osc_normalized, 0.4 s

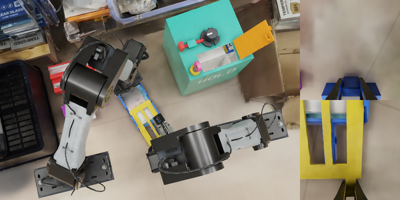R 29 -44 17, 25 6 -97, 33 -94 3, 14. L 254 58 20, 6 2 -100, 32 -95 0, 28. Camera -8 36 1157, 16 -4 -99, -23 -97 0

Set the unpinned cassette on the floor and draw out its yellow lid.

[-0.185, -0.060, 0.001, 0.009, -0.002, -0.007, 0.82, -0.004, -0.002, 0.000, 0.000, 0.000, 0.000, 1.00]
